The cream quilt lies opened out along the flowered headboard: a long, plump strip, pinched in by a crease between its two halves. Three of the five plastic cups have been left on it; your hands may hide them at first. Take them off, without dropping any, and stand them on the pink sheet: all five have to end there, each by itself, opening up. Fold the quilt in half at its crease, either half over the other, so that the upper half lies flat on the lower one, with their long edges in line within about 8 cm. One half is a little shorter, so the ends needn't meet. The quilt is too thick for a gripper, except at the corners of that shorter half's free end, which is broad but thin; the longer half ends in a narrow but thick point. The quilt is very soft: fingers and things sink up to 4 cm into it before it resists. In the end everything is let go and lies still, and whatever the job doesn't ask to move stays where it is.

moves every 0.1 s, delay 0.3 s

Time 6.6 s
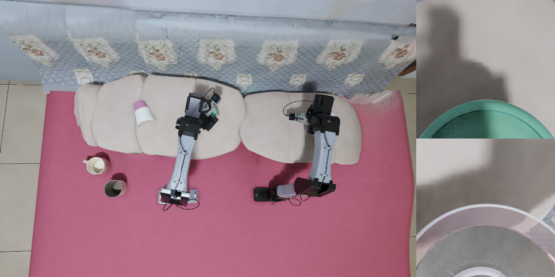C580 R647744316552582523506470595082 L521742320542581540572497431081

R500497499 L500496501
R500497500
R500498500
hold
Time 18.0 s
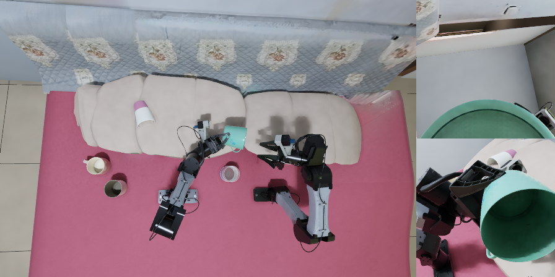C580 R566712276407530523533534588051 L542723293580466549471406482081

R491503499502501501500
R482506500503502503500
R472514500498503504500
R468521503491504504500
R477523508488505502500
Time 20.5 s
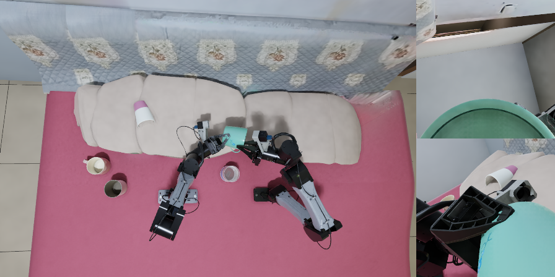C580 R545716281407524528536537586010 L542722292580464548471407479081

R497510498504497497491 L502503501
R497510498504497496491 L501503502
R497510498503497496491 L501503502
R497510498504497496491 L502503502
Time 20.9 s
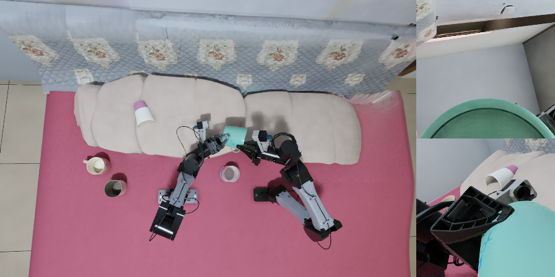C580 R545716281407523529536537586010 L542722292580464548471407479081

R497509498504498497491 L502502501
R497509498504497496491 L501502501
R497509498504497496491 L501502501
R497508498504497496491 L501501501
R497508498504497496491
R497508498504497497491 L501501501498500500514
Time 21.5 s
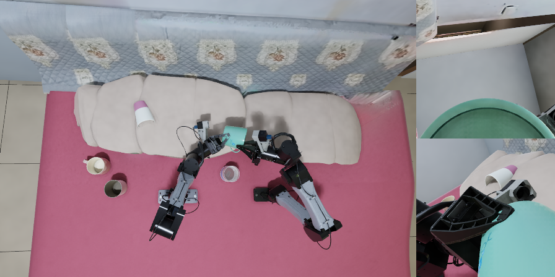C580 R545716281407523529536537586010 L542723292580465549471407479081

R497508498504497497491 L501501501498500500513
R498506499503498497500 L500498500500500500510
R502494502 L499491497505499499500
R503490502498502503500 L499491497506499500500
R503490502498503503497 L499492497505499500500
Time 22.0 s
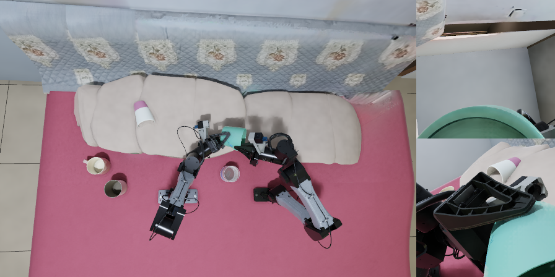C580 R544721280407527525533531589004 L542725293581468550471405487092

R512488499498503503497 L490496492505499500500
R521486496498502503497 L481500488505499500500
R530487490497503501497 L472507481504499500500
R536491489497505498497 L463513481
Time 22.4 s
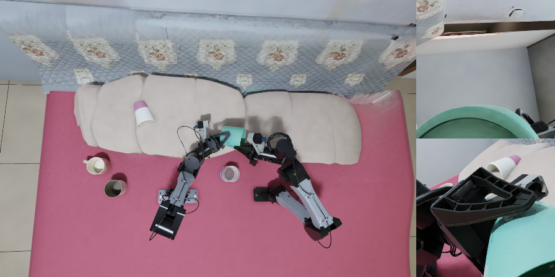C580 R544721280407527525533531589004 L542725293581467549471405485092

R531494490499505497496 L466512484
R526496489500504496497 L466510491495496501500
R523497483499504494497 L463511498491494502500
R523499481498504493497 L459507500492491501500
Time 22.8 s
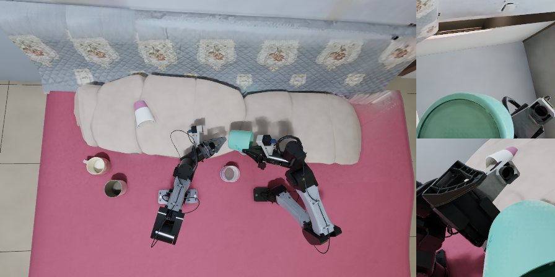C580 R555721277409532527539537584004 L532725287579463548470407477092

R522501483498506491497 L459508505491489500500
R522506486498508488497 L459512509488487500500
R518506492499507489497 L468511509489489499500
R519510493498508488497 L467508509490487499500
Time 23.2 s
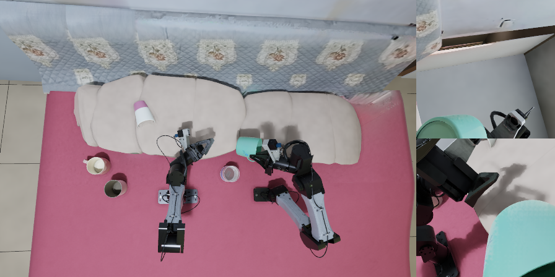C580 R562724269414543527546542578004 L519725287574467558474406479092

R520514492496509486497 L463507513489484499500
R516510495498507488497 L471502510494487499500
R516511496497508487497 L471494509497485500460
R517516492494508485497 L465495513495482501460
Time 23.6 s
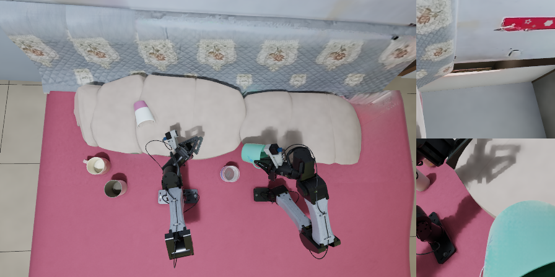C580 R568730264423558527557542571004 L507730291563476574476404490092

R519523491491509482497 L456495515494477501480
R520525493491510481497 L454493515495475502500
R520526495490511480497 L454495513494474503500
R520529496490512480497 L454495512494474503500
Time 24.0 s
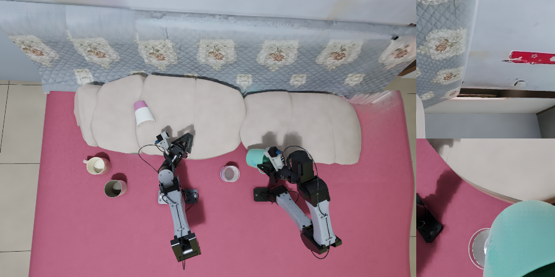C580 R573737260436572525567537564004 L498731294551484584475403497052

R519533497489512479497 L454496510494474504500
R520538497488512478497 L453498508493474504500
R520545497487512477497 L453501506492474505500
R519548498487512477497 L453502505492474505500
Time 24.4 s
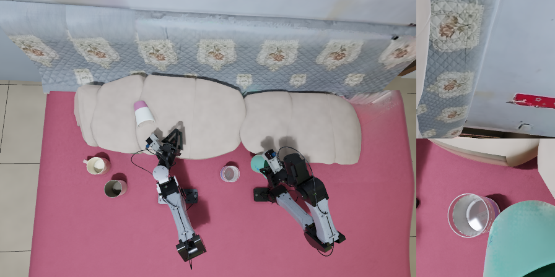C580 R578745257453586521578529556004 L486733298531495595475403503051

R515535499491510483497 L464499503495480505500
R514534499493510484497 L467501501495481504500
R513537499493509484497 L467505500493481504500
R512540499493508484497 L466507500492482503500
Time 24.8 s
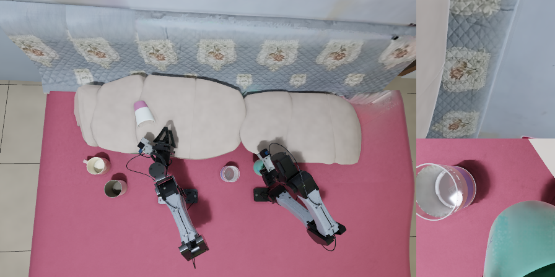C580 R582758255474596510587519546004 L476735299510505599476403507051

R511543502494508486497 L466508499492482503500
R510544502496507487497 L466510498492482503500
R510546500496506487497 L467511497491482503500
R509533499497505490497 L473507497493485503500
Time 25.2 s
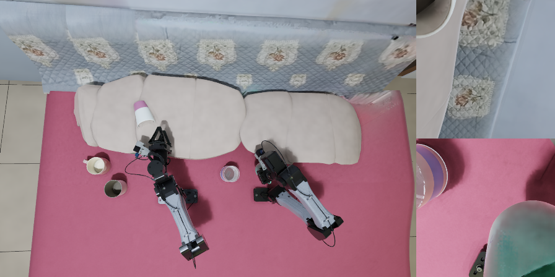C580 R585770254488599503591509540004 L469738300496513599475404512051

R508533500498504493497 L469509495492483503500
R506537501500503495497 L464515494490481503500
R507531499499503495497 L469512494491484503500
R508528497499503495497 L477506495494488503500
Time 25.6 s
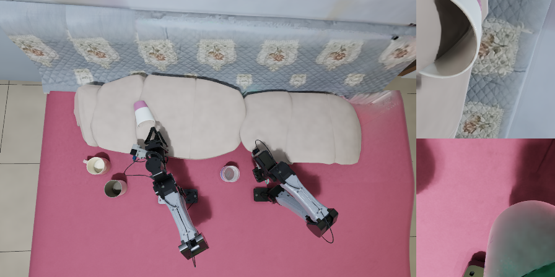C580 R586781255496600500593503536004 L462743299483522596474405517051

R507528499499503495497 L485500496497492503500
R508529499499503495497 L489496496499494503500
R509527498499504495497 L491496497499496503500
R512521495498504494497 L492496497499497502500
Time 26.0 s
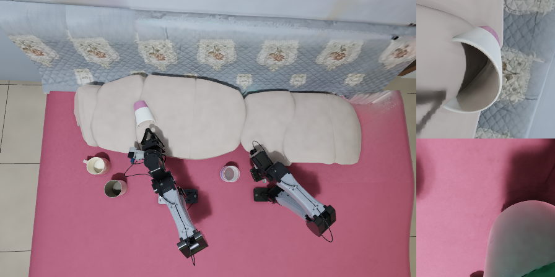C580 R586790255496600500593503537004 L457747299473530592472407522051

R512515495497504494497 L494497498500497502500
R512512495497504494533 L496499499
R512512494497504494533 L498500499
R512512494498504494519
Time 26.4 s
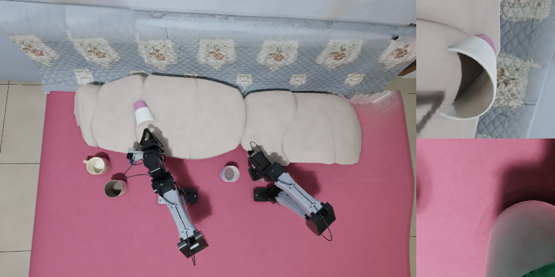C580 R585794256495600502592504538004 L455746298470529591473406522051

R510510496498504495500
R508506499499504496500
R507505499500504496500
R507498499500504496500
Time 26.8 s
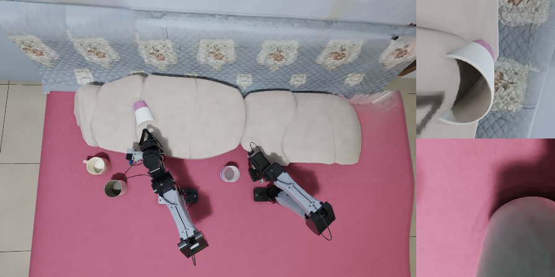C580 R586796254497600500592503538036 L454746298469529590473406521051

R507491499500504496500
R506482501500504497500
R501474505502503499500
R495474510504501502500
R494476510505500503500
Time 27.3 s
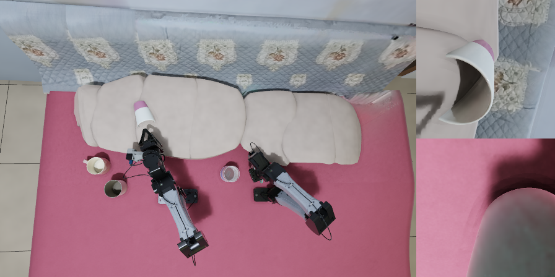C580 R589795252503600496593499536036 L454746298469529590473406521051

R495477507504500503500
R495477507504500503500
R495478508505500504500
R495480507505500504500
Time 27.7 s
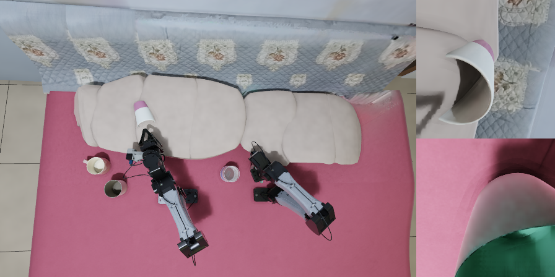C580 R589790253504600496594498535036 L454746298469529590474406521051

R495481507504500503500
R495481506504500503500
R495481506504500503500
R496485506504500503500
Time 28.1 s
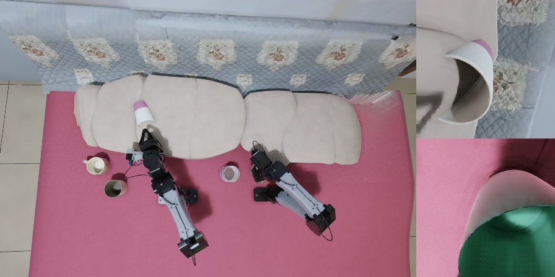C580 R588786253503600496594498535036 L454746298469529590474406521051

R496487506504500503500
R496489506504500503500
R496489506504499503500
R496489506504499503500
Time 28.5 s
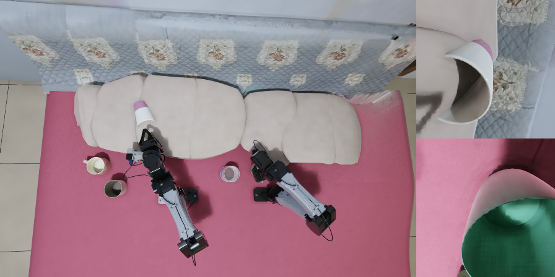C580 R588784253503600497594498534036 L454746298469529590474406521051

R496489505504499503500
R497491504503499503500
R499495502
R499498501
hold
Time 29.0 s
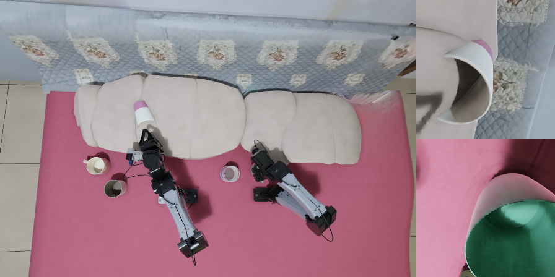C580 R587782254501600500594499534036 L454746298469529590474406521051

hold
hold
hold
R503486497 L497502512
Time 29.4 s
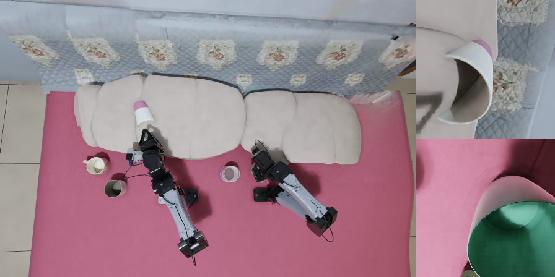C580 R587781255500600500594500535036 L454746298469529590474406521051

R505471495 L494503523
R505461496 L491506531499499498500
R502470498 L493506525498499497500
R507473504504505504500 L492499523
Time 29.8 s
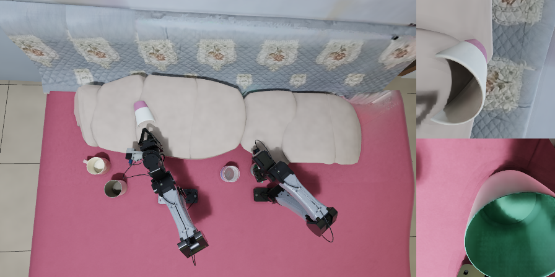C580 R589777253502600498594499535036 L453745300468526591475405518051

R513472508505509505500 L490490524503499501500
R514471509506510507500 L491493525
R516474512508511509540 L492498524
R518478515509513510540 L492497523
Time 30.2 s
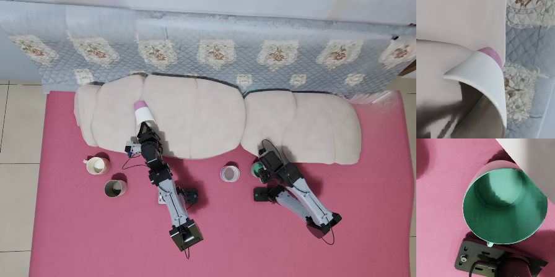C580 R592766254499600502596500529036 L451750308469530590473406522051

R520481515509515511535 L492495522
R519483515509515512518 L493495520
R519487514509514512508 L494494517
R517489516510514513500 L495493515
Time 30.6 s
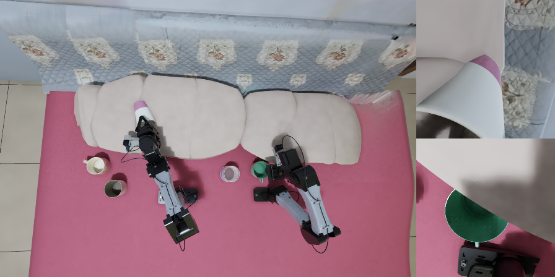C580 R601757259493599514599506509084 L448753315470531590473407523051

R517490517511513513500 L496492511
R518491518512513513500 L497491509
R519493517513513513500 L498491507502499500460
R520494517513514513500 L498491507502499500460
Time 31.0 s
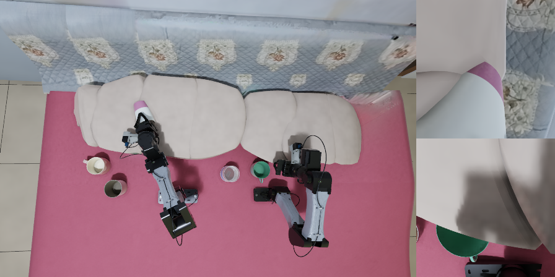C580 R611753263488596526598516486092 L447754318470531590473407523051

R521497515513513514500 L498491507502499500472
R522500515513514514500 L499496505500499499488
R524504514513513515500 L501504503498500498494
R525508513513513516500 L501504502498500498495
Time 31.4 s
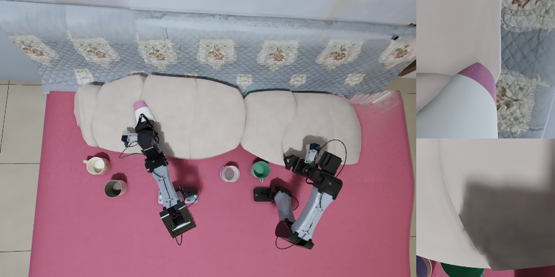C580 R621751267487590541590528466092 L446750319468527591474405519007

R528509511514513516500 L501504502499500499495
R529510511515514516500 L502504502
R531510509516514516500 L501497501
R531509507517514515500 L501490501
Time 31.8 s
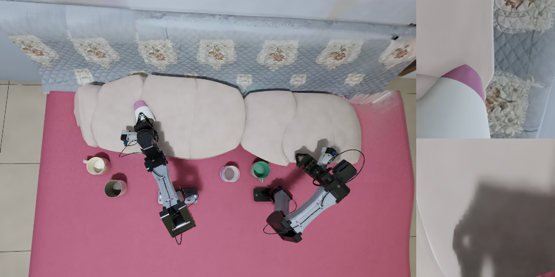C580 R633751269490583555577542452092 L446750319467528590473406520007

R533510505517514515500 L501480500
R533510503517514515500 L501471500
R520508504514508513500 L500471499
R520509503514508513500 L500458499505501502495
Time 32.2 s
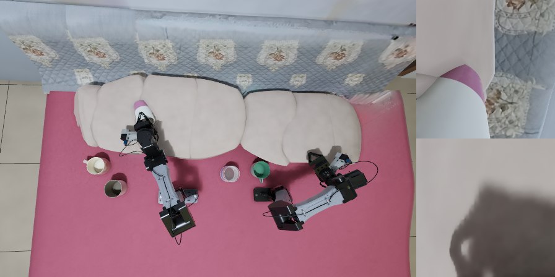C580 R647753269495574568560556444092 L446749320468532589472407523007

R526509501516511512500 L500446499506501503495
R522510501514509511500 L500444500508501504495
R521511499514510514500 L500453499509501504495
R526511497516511514500 L501468496507500504495
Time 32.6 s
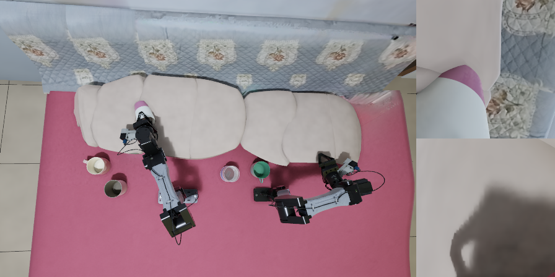C580 R658755268500565576548567443092 L446746320469538587469409529007

R523511497515510513500 L501475496506500503495
R522512495515511514500 L501475496507500503495
R526511494517512514500 L500475496507500503495
R523511494516510513500 L501475496507501503495
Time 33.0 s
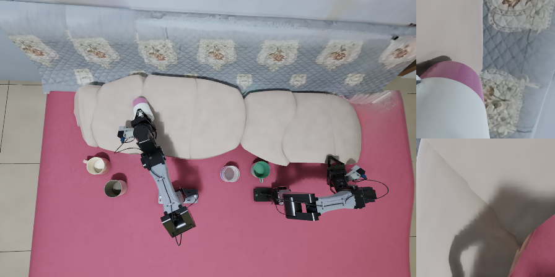C580 R669758265505557582535576445092 L446741321469536588470408527007

R522513492516510515500 L500478497506500503495
R524512490517511514500 L499483498504500503495
R522511491517510513500 L499491499
R522511489518510514500 L499497500
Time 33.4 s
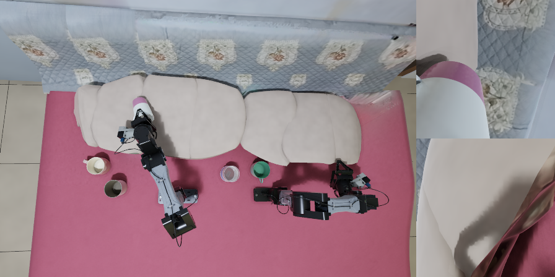C580 R678761261512549586522583450092 L447737320468532589471407523007

R521511488518510514500
R521511488517509514500
R512508494514506512500
R509505495513505510500
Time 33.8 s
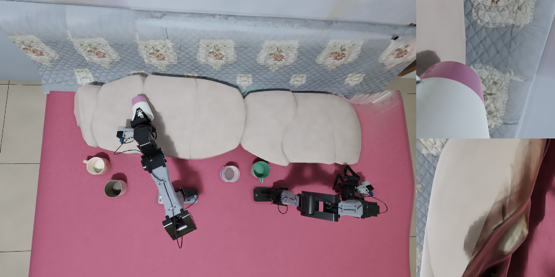C580 R689764255521540589510590457092 L447735320468530590472406521007

R509503495512504507500
R509504494512504507500
R508505496511503507500
R507503497510502506500
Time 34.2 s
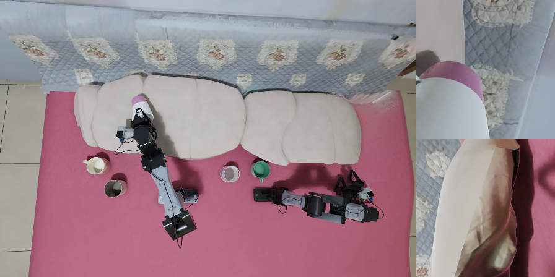C580 R694766252525535590500593464092 L447735320468530590473406522007

R506502498509502505500
R507501497509502504500
R506501497509502504500
R506502497509501505500
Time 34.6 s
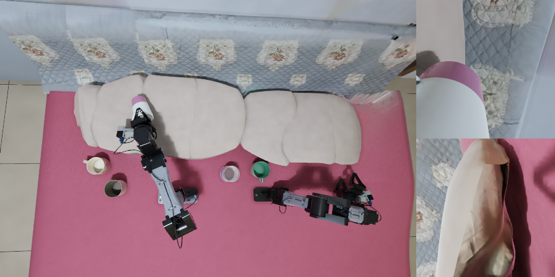C580 R696768250527531591494595469092 L447734320468530590473406522007

R504501499508501504500
R503500501507500502500
R501499502506499502500
R499499503506499502500
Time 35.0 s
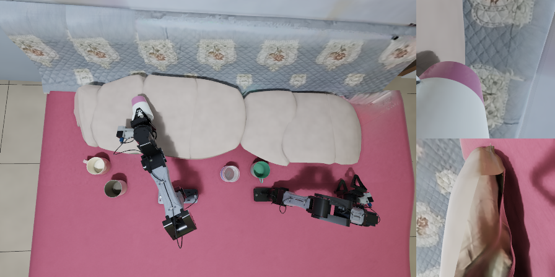C580 R698769248529529591491596472092 L447734320468530590473406522006

R499500503505499502500
R499500503505499501500
R499501502504499501500
R499501502503499501500
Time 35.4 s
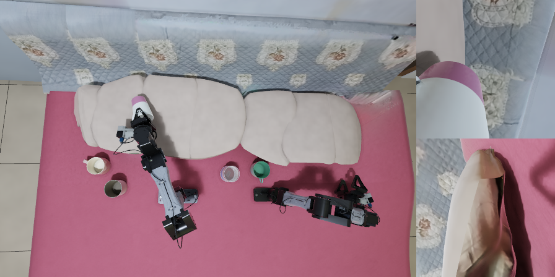C580 R699769248529528591491596473092 L447734320468530590473406522006

hold
hold
hold
hold
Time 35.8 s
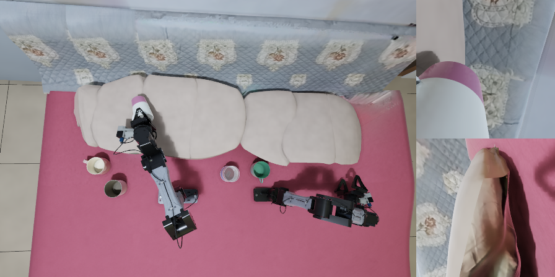C580 R699768248528525593490597477092 L447734320468530590473406522006

hold
R509503511498498501500 L496495487495501500495
R519504522497496502500 L492489473490502501495
R519504522497497504500 L493484473491503502495
R521504525497498505500 L493476470493504504495
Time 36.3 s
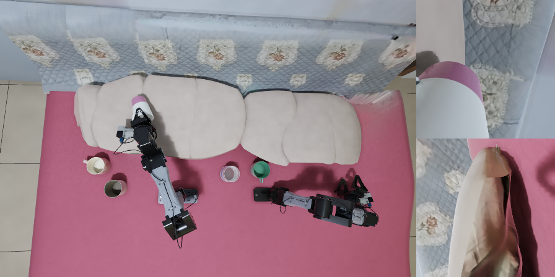C580 R700768248529525593492597477092 L447735319469533589472407524006

R525504525496500505500 L496481466490506504495
R524504523496500505500 L496488468490505503495
R522506525497501506500 L496488468490506504495
R523506526497502504500 L497491464488507503495
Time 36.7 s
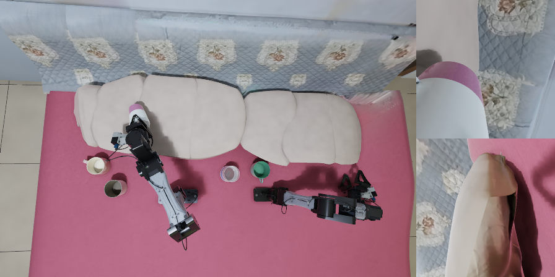C580 R706770256524525594495597475092 L443731308470546584471412538006

R521505527497503505500 L496494464488506503495
R514505528498503506500 L497494464488507504495
R509505528498504506500 L498498462487508504495
R504506528498504506500 L497500461486508503495
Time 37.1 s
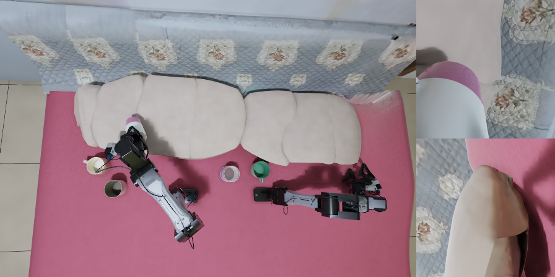C580 R712771265522527594494596474092 L441729296472558577472419551006

R497510524498504507500 L497504462486508503495
R491512521498503508500 L495509463485509502495
R487509520498502507500 L495514463484509501495
R488505517498502504500 L494517464484509501495
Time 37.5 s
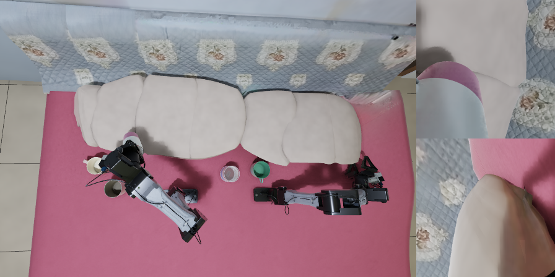C580 R715771273524527593495596474092 L440728281473569568475427564006

R488501514499502502500 L494518464485509501495
R490496511 L494519462485509500495
R492494508 L496515475489508500495
R493494507 L496516476489509499495
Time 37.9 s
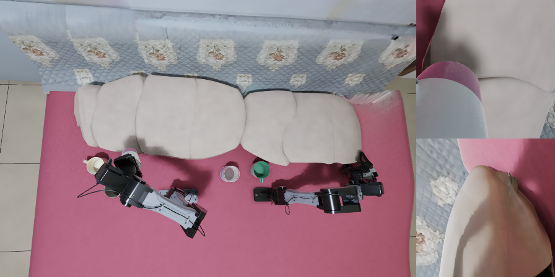C580 R711775278522529593489596473092 L438732267477580556477440577006

R494493507 L496519470488508498495
R494493507 L495524461485507497495
R494493507 L496520471488506498495
R494493507499500499460 L497522470487507497495
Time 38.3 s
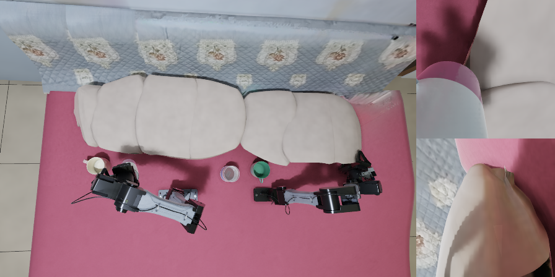C580 R711775278524529593488596473092 L437736258480586547481449584006

R495493506499500499460 L498526466487506495495
R495491505500499499460 L498531459485506493495
R496493503501498499460 L500528469487506493495
R497497502501498499460 L503532469487507492495
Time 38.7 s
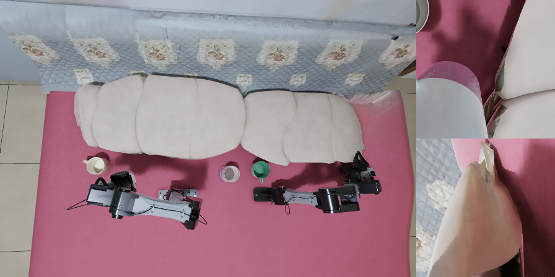C580 R710775279525531592487595471055 L434739248481591538485459590006

R498502501500498500460 L503536466487506491495
R498503500500498500460 L503539460486506490495
R499502500500499500460 L503533470489505491495
R500502500500499499461 L503534471490505492495
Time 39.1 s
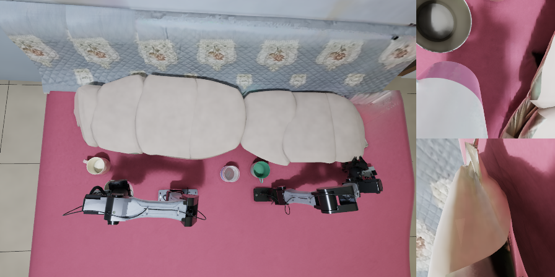C580 R710773279525530592488595472041 L432745238484595528488470595006

L504537470490505492495
L505543465489505490495
L507536473491505490495
R501502499 L508538476492504490495
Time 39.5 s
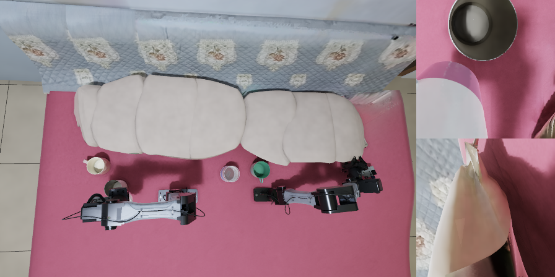C580 R709773280524530592488595472040 L430753229487597519491480597006

R501502499 L507542477492504491495
R501502499 L509548474492503490495
R501502499 L512538481494503490495
R501502499 L514540487496502490495
